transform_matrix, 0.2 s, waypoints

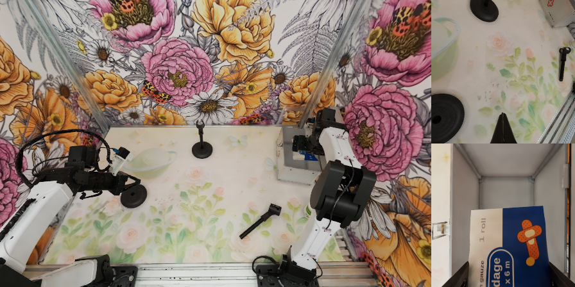R 446 -455 154, 40 -8 -91, -20 -98 -1, 82. L 269 221 192, 36 -62 -70, -53 -75 39, 0. Camera -68 -61 797, 65 -1 -76, -1 -100 0
right matrix: 0.893 -0.196 0.404 0.446 -0.181 -0.981 -0.076 -0.455 0.412 -0.005 -0.911 0.154; gripper: 0.082
left matrix: 0.767 -0.529 0.363 0.269 -0.226 -0.752 -0.619 0.221 0.600 0.393 -0.696 0.192; gripper: 0.000

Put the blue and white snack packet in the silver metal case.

right matrix: 0.898 -0.202 0.391 0.446 -0.188 -0.979 -0.073 -0.455 0.398 -0.008 -0.917 0.084; gripper: 0.077
left matrix: 0.769 -0.528 0.361 0.270 -0.225 -0.751 -0.620 0.221 0.599 0.396 -0.696 0.193
